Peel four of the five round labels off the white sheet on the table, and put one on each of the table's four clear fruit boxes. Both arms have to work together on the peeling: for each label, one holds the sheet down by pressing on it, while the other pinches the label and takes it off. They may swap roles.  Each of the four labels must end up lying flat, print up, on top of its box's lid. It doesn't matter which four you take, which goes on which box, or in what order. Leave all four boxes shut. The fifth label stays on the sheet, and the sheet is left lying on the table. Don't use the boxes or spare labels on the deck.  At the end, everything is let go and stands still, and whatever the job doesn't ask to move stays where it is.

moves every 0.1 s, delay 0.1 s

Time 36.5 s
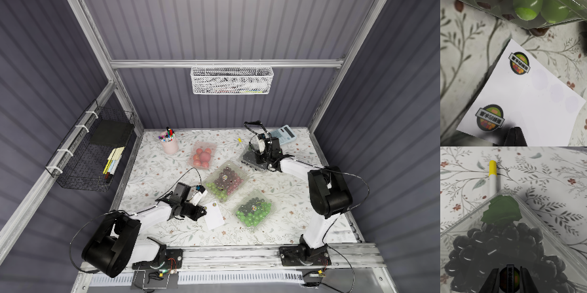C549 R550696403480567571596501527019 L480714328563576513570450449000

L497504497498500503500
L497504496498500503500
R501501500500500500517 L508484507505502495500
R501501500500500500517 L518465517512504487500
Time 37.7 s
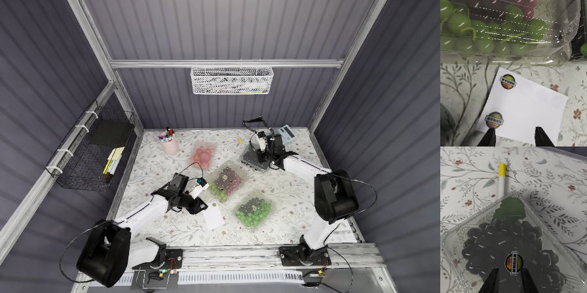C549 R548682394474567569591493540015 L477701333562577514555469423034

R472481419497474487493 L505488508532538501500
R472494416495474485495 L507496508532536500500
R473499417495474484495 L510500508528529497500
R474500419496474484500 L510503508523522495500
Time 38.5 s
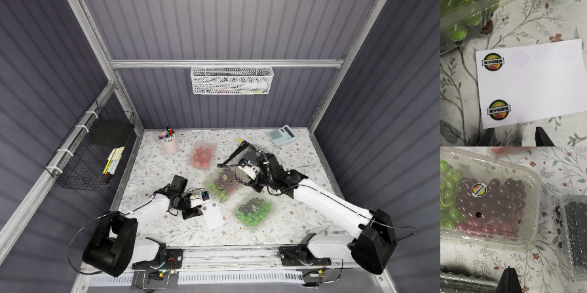C549 R526677349458577547552478583000 L475710330560580509525492403035

R472518434499476482500 L514479517511505490500
R470521438500477482500 L514479516511505490500
R465528447500478482500 L513480513509504491500
R460533454500478483500 L511482511507503492500
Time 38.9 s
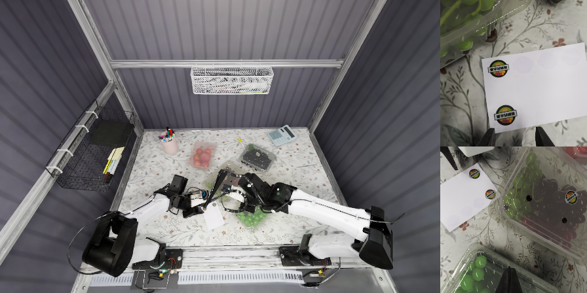C549 R511687325460587531517474595000 L477708332563577511521497402035

R454533466501480486500 L508485509505502494500
R450532473503482490500 L505489506503501496500
R449529483504485494500 L502494502
R451527489504488497500
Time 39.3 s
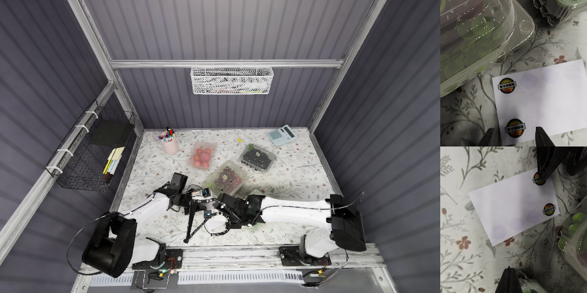C549 R497702316468592522494475597000 L479705334567573513519500402035

R461517496503492499500
R468510499503494501500 L498502499
R480500500503496502500 L498502499
R487495499503497502500 L499502499
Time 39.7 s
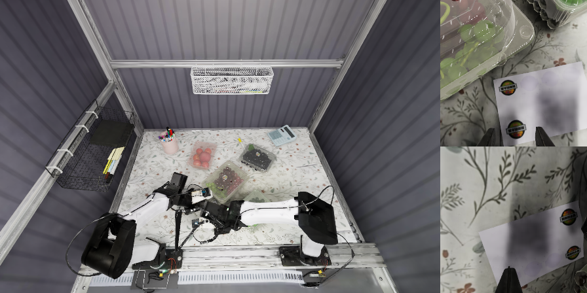C549 R490708316468592521488474596000 L479704334567573514519500402035

R493492498502498501500 L499502499
R494492498 L499502499
R495493498 L499502499
R496493498 L499502499
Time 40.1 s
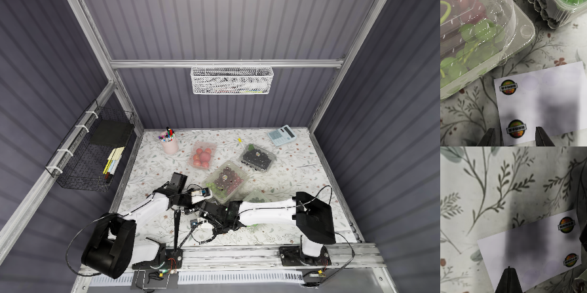C549 R488707316467592521488474596000 L479704334567573513519500402035

R498496498 L499502499
R501499499
R503500500
R503501500
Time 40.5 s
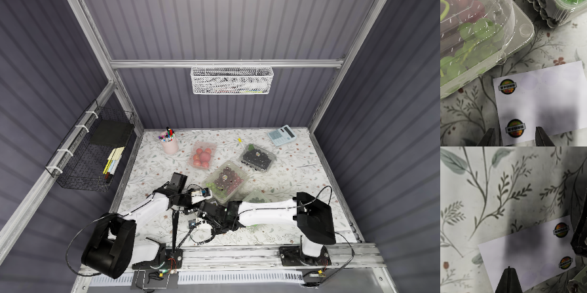C549 R488706315467592522487473595000 L478705334567573513519500402035

R502501500
hold
hold
hold
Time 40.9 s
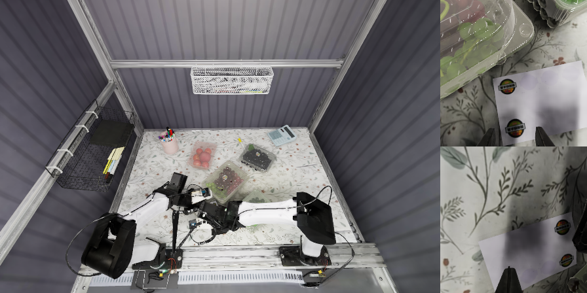C549 R488706315468592522487473595000 L478705334567573513519500402035

hold
R499509500
R499519500
R499523500 L501507500
R501523500 L501512500
R501518500 L502517500
R500513500 L502520499
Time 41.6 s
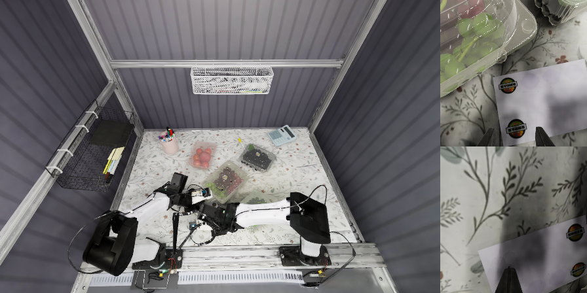C549 R488712315468592522487473595000 L478707334566574512520499402035

R501511500 L502517499
R503511500 L502512501
R505511499499500499500 L502509501
R507511498 L502509501
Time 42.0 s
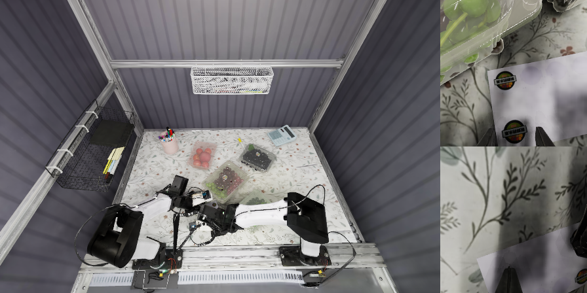C549 R487714315467592522487473595000 L478712334566574513520499402035

R508511498499500498500 L502511499
R509512498499500497500 L502511497
R507510498 L502508497
R507509498 L501504498
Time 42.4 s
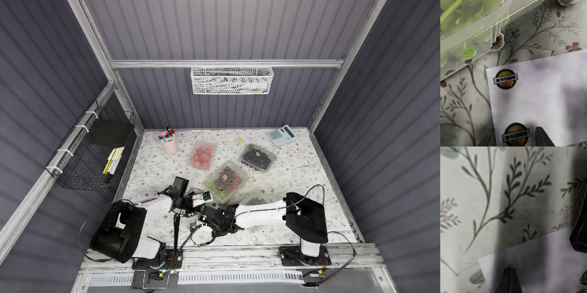C549 R488715315468592522486473595000 L478714334566574513520499402035

R506507499 L501502499
R506507499 L501503498
R506507498 L501503497
R506507499 L501503496
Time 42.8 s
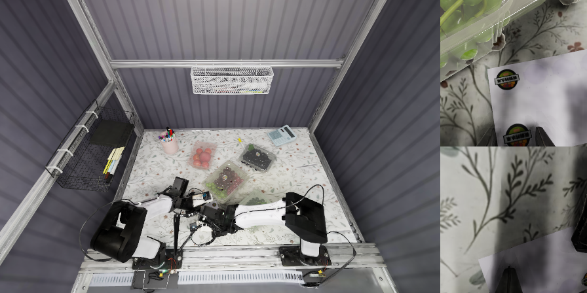C549 R488715315468592522486473595000 L478714334567573514520500402035

R506507499 L501503497
R506506499 L500502497
R506506499 L500502497
R506506499 L499502497
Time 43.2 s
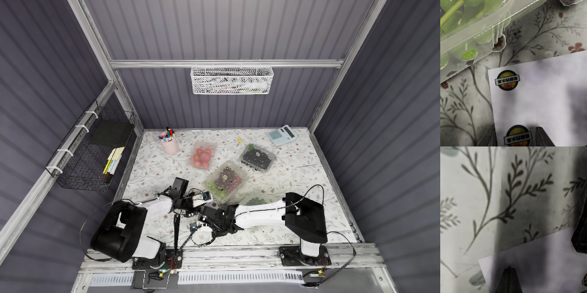C549 R488715315468592522486473595000 L479714335567573514520500402035

R506506499 L499502497
R506506499 L499502497
R506506499 L499502497
R506506498 L499502497499500501476
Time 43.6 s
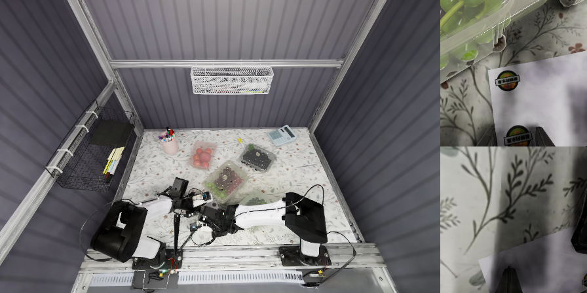C549 R488715315468592522486473595000 L479714335567573514520500402035

R506506499 L499502497499500501476
R506506499 L498503498499500502487
R506506499 L498502498499499502489
R506506499 L498502498499500502489
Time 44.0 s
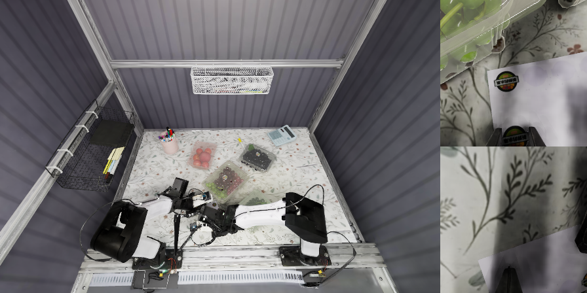C549 R488715315468592522487473595000 L479714334568572514520501402023

R506506499 L499502498499500501489
R506506499 L499499499
R506506499 L499496499
R506506499 L497490498
R507506499 L495485498
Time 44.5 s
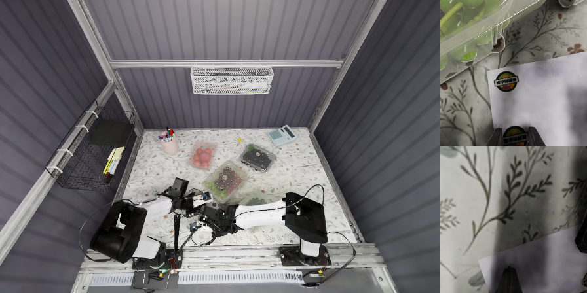C549 R488715315467592522487472595000 L478714334567573515520501402023

R507506498 L491479498
R507506498 L489473501
R507506499499500497500 L493474507504500497490
R507506498499500497500 L500478510505501496490
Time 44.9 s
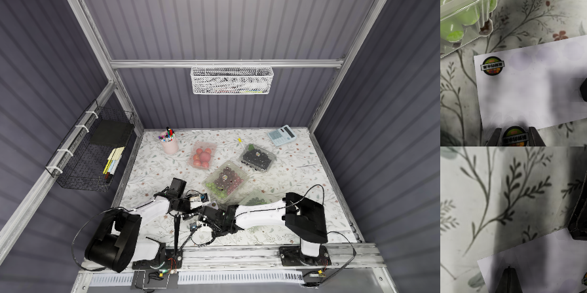C549 R488715315467592522487472595000 L474712330563577511522496402023

R507506499499501497500 L505482510505502495490
R507506499499501497500 L505484512506502495490
R507506499499500497500 L506483515507501495490
R507506498499500497500 L507482516507501494490
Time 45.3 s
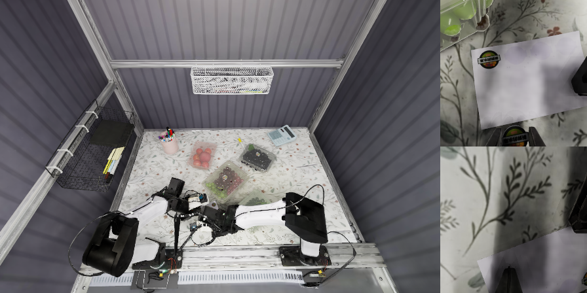C549 R488715315467592522487472595000 L473712329563577509521495402023

R507506499499500497500 L506484514507501495490
R507506499499500497500 L505488510505501495490
R507506499499500497500 L504492505504501496490
R507506498499500497500 L503496503502501498490
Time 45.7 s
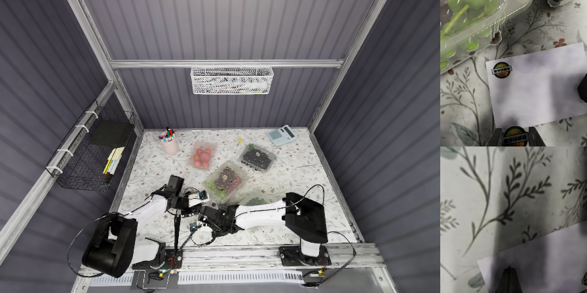C549 R488715315467592522487472595000 L475708332566574513520499402023

R507506498499500497500 L502497502
R507506499499501497500
R507506499499501497500
R507506499499500497500
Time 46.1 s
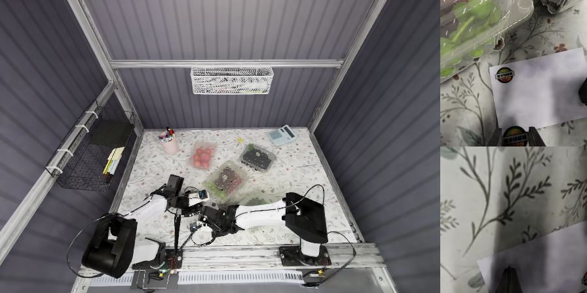C549 R488715315467592522487472595000 L475707333567573513520500402023

R507506498499500497500
R507506498499500497500 L495500495
R508506499499501497500 L491498491
R507506498499500497500 L482494489
R508506499499500496500 L476492486497499500490
R489487505502501506500 L477488499496499501490
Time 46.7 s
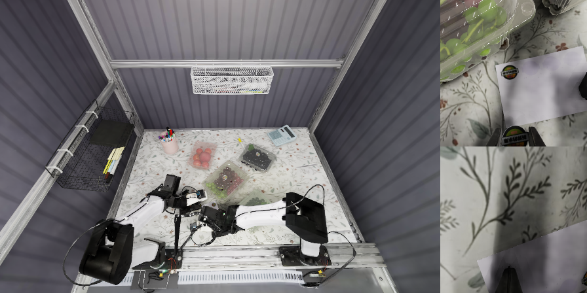C549 R488715315466591522487472595000 L470704333567572518522503403023

R471469511506501515500 L482483515495501501490
R471464511505501515500 L490478538496502500490
R473460510505501513500 L495480551495501500490
R478458507504501511500 L501484556494501500490
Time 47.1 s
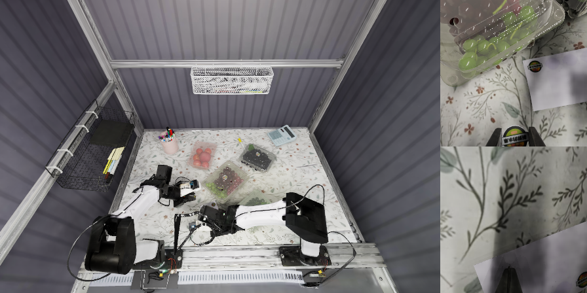C549 R485713317463590524488470595000 L467695350566572519523505403023

R482455506503501510500 L504486558494500500490
R491457501503500509500 L506489560494499500490
R497458498503500508500 L507492560493499500490
R498462497502500508500 L509495560492498500490
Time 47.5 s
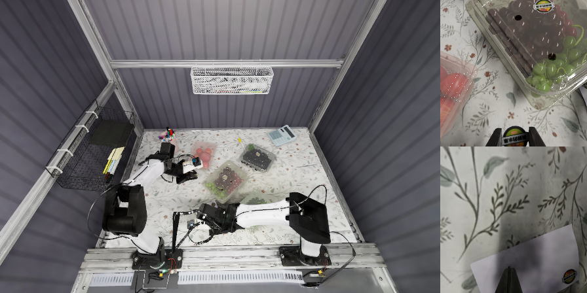C549 R484707317460588525489468594000 L468688375566572521523507403023

R499469497502500507500 L510497560491497500490
R498477498502501506500 L510502557490497500490
R496481499501501505500 L512506555490497500490
R494480500501501505500 L511514548489497500490
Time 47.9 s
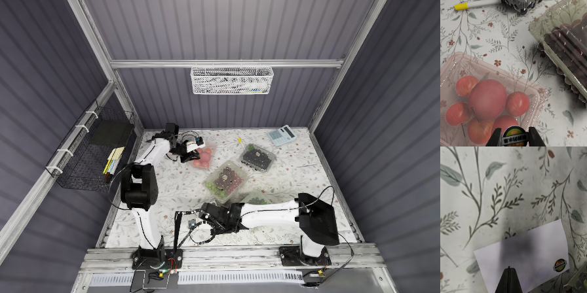C549 R486706316460588525489468594000 L471684397566571524525509404023

R493479501501501506500 L509521542489497501490
R492479501502501507500 L505528523488497501490
R491478502502501507500 L502533507488497501490
R491480501501501507500 L501534493488497501490
